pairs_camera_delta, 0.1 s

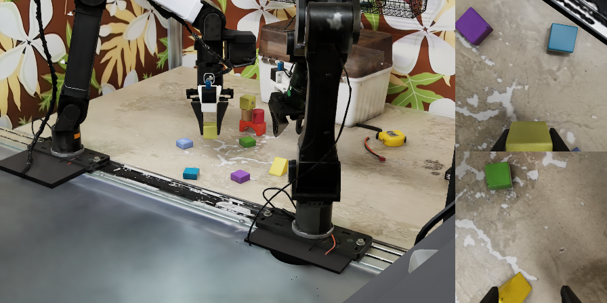R 130 -46 1395, -18 67 72, 93 -12 34, 52. L -38 -49 1414, 1 100 8, -100 0 1, 29. Camera 592, 0 -92 -40

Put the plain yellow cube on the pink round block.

R: position x=+22 y=+7 z=-21 rotation rx=+4.2 ry=+6.9 rz=+3.3 grip=+1 | L: position x=+21 y=-31 z=+18 rotation rx=-0.3 ry=-10.9 rz=-4.1 grip=-11
